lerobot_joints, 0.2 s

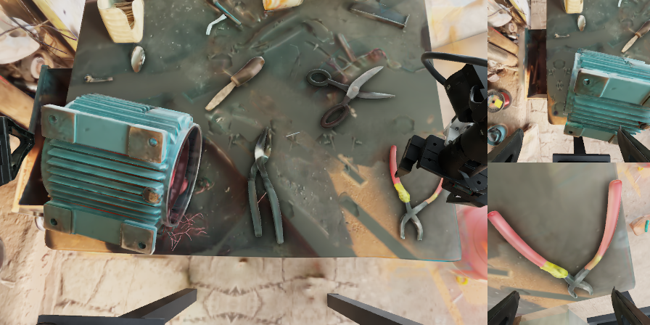R joints 8 107 75 -67 -4 35, 294 -252 57, -16 7 -98, -45 -89 1, 91. L joints 12 78 98 -84 5 12, 278 354 306, 46 1 -89, -1 -100 -2, 92. Camera 155 52 658, 28 3 -96, 2 -100 -2
{"right_j1.pos": 8.1, "right_j2.pos": 106.8, "right_j3.pos": 74.8, "right_j4.pos": -66.9, "right_j5.pos": -4.5, "right_j6.pos": 34.8, "right_grip.pos": 99, "left_j1.pos": 11.9, "left_j2.pos": 78.0, "left_j3.pos": 98.1, "left_j4.pos": -83.6, "left_j5.pos": 5.3, "left_j6.pos": 11.5, "left_grip.pos": 100}

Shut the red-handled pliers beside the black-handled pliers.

{"right_j1.pos": 7.7, "right_j2.pos": 106.4, "right_j3.pos": 73.9, "right_j4.pos": -67.1, "right_j5.pos": -5.0, "right_j6.pos": 34.5, "right_grip.pos": 100, "left_j1.pos": 11.9, "left_j2.pos": 78.0, "left_j3.pos": 98.1, "left_j4.pos": -83.6, "left_j5.pos": 5.3, "left_j6.pos": 11.5, "left_grip.pos": 100}
